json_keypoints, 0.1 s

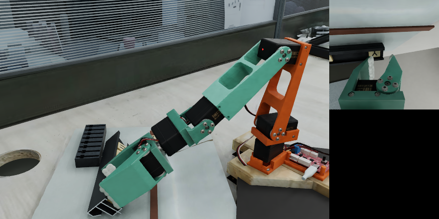R 180 126 60, 74 44 -50, -44 89 12, 22. Camera 53 400 298, 21 -88 -42, -97 -23 -1
{"arm": {"points": [90.7, 73.1, 120.9, 189.1, 107.5, 57.9, 170.7, 144.4, 62.9]}}

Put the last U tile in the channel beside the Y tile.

{"arm": {"points": [92.9, 72.7, 148.8, 187.5, 103.5, 78.7, 171.9, 141.1, 86.3]}}
